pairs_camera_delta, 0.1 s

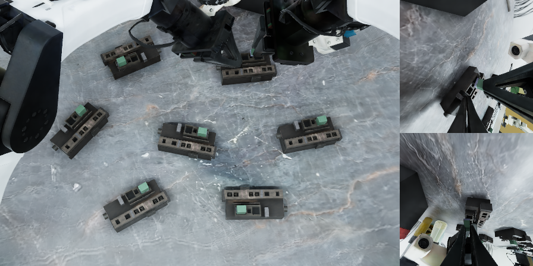R 98 -138 750, -43 18 89, 6 98 -16, 10. L 57 -121 767, 68 39 62, 64 9 -76, 0. Camera 701, 1 -37 -93

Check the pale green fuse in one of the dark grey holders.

R: position x=+2 y=+2 z=+5 rotation rx=-0.1 ry=+1.1 rz=+0.1 grip=-8 | L: position x=-11 y=+19 z=+21 rotation rx=-2.2 ry=-4.2 rz=+1.3
